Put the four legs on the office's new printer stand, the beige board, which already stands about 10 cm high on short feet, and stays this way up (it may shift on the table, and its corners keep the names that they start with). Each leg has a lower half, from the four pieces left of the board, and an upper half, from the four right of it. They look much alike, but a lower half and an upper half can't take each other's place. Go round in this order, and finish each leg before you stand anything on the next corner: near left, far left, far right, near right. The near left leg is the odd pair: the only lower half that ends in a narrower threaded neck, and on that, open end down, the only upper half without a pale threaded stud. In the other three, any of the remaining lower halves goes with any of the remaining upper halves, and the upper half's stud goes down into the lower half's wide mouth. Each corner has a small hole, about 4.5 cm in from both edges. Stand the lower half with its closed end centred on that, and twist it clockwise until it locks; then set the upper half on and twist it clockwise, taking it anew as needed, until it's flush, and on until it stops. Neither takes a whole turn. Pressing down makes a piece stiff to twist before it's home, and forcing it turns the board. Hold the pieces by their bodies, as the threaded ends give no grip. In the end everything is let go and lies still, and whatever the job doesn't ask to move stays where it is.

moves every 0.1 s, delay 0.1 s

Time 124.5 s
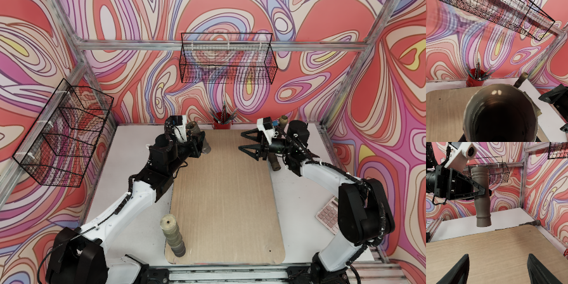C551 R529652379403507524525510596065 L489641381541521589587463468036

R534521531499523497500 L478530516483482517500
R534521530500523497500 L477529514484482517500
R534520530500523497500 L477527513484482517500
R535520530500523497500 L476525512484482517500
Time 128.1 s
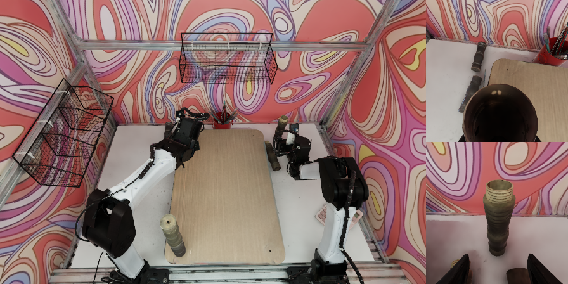C551 R587695423497526596600500503065 L474661391484562577598499521036

R500498502
R499498501
hold
hold
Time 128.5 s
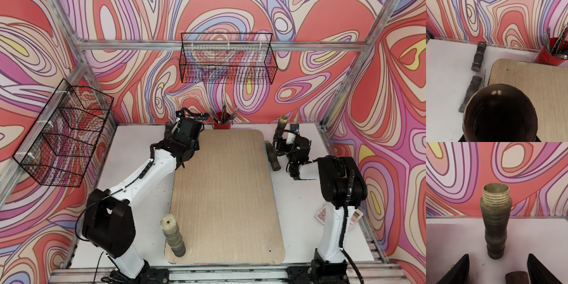C551 R587694424498524597600500502065 L474661391484562577598499521036

R499502500
R499502500
hold
hold
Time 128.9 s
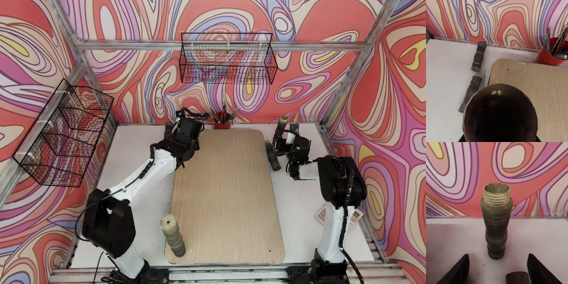C551 R587694424498524597600500502065 L474661391484562577598499521036

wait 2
L492499508500497500500
L484497516500494499500
L475497523501489499500
L467500525500486500500
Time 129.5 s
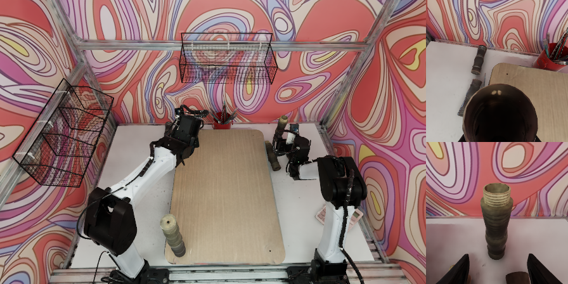C551 R587694424498524597600500502065 L471659396482560578597497525036

L465503523499484501500
L464502522499482503500
L464501522500479504500
L465501522501477505500
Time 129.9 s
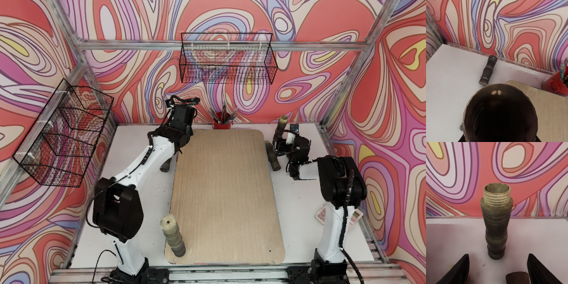C551 R587694424498524597600500502065 L462657406471558576592494540036

L471502520503476507500
L477503517504475509500
L486504514505475510500
L493505513507475511500
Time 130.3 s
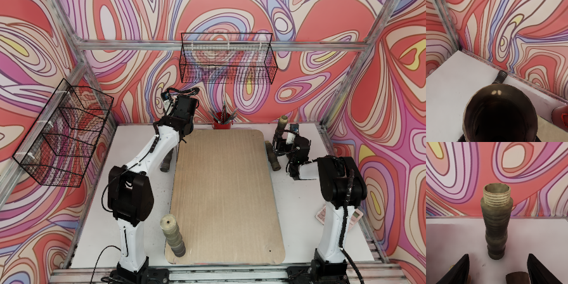C551 R587694424498524597600500502065 L457656416452550572581494558036

L506508510508477513500
L515511508509479514500
L520515503507482514500
L521516499506485514500
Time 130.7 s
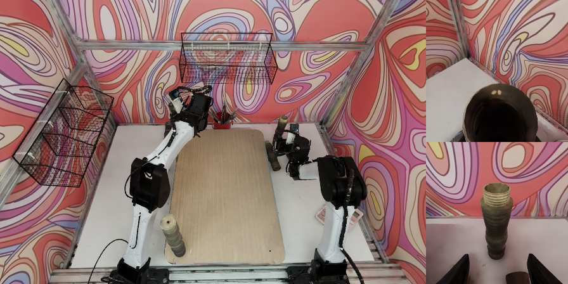C551 R587694424498524597600500502065 L464658423437537568570490571036

L517517495503488514500
L514516493500491515500
L506514491498493513500
L499512491497494511500
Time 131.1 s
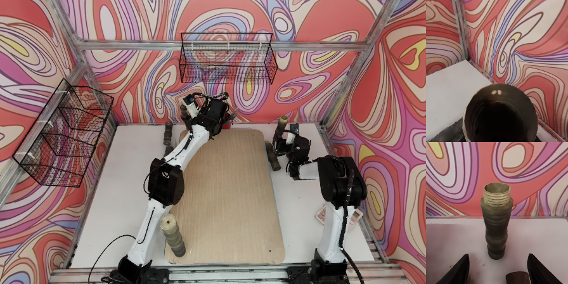C551 R587694424498525597600500502065 L472662425430528566566491574036

L495510491496495509500
L494511492496496508500
L495515493496497507500
L495518493495497507500
